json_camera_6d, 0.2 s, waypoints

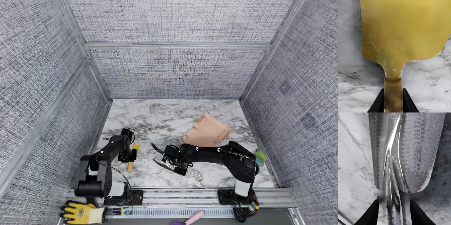R 72 344 843, 1 63 77, 34 -73 59, 45. L -240 299 873, 0 65 76, 100 -6 5, 24. Camera 882, 0 -63 -77
{"right": {"position": [0.072, 0.344, 0.843], "rotation": [-0.939, -0.261, 0.223, 0.344, -0.729, 0.593], "gripper": 0.045}, "left": {"position": [-0.240, 0.299, 0.873], "rotation": [-0.082, -0.759, 0.646, 0.997, -0.061, 0.055], "gripper": 0.024}}

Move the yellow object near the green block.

{"right": {"position": [0.071, 0.343, 0.843], "rotation": [-0.939, -0.266, 0.216, 0.343, -0.728, 0.593], "gripper": 0.000}, "left": {"position": [-0.240, 0.297, 0.872], "rotation": [-0.070, -0.763, 0.642, 0.998, -0.057, 0.042], "gripper": 0.056}}
